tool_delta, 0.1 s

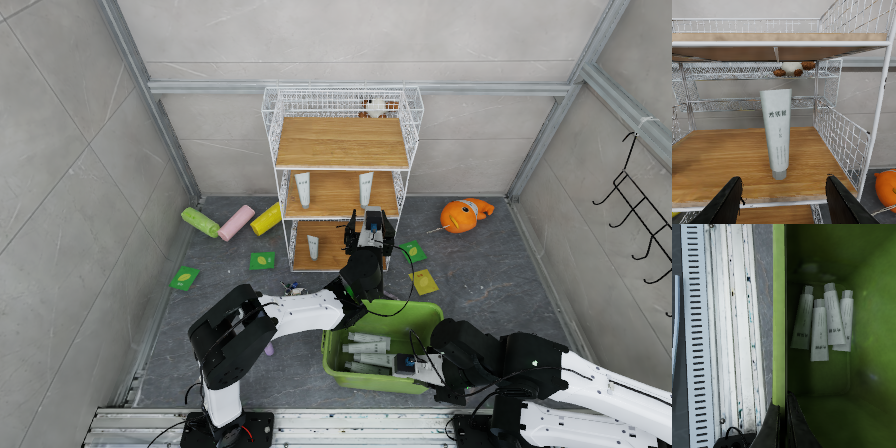R 165 723 198, -50 86 11, 9 -8 99, 3. L 74 576 514, 4 -15 99, 100 2 -4, 59. Camera 883, 0 76 65, 100 0 0

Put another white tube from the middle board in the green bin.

R500500500500500500497 L504497505504501499501
